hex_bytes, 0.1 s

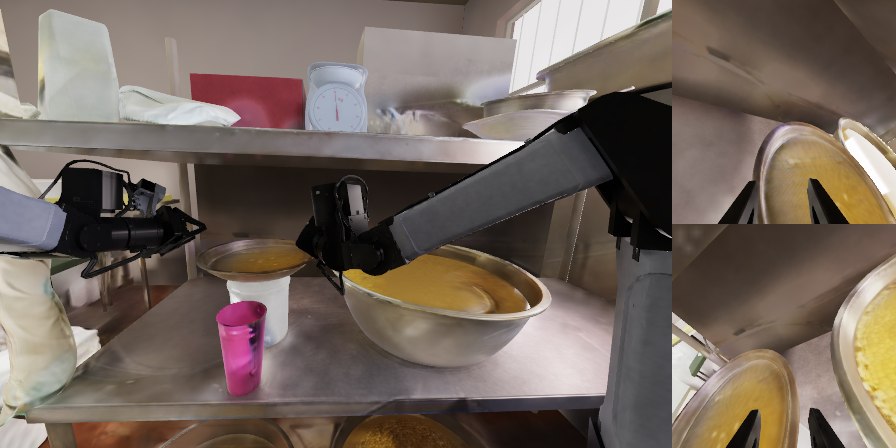R -31 140 521, -21 17 96, 84 54 9, 35. L -312 130 533, 35 17 92, 81 -56 -21, 36. Camera 391, 0 19 98, 100 -3 0

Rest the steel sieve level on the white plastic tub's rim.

7EB8007D98017F37F99C58018037E17FE8108059AD
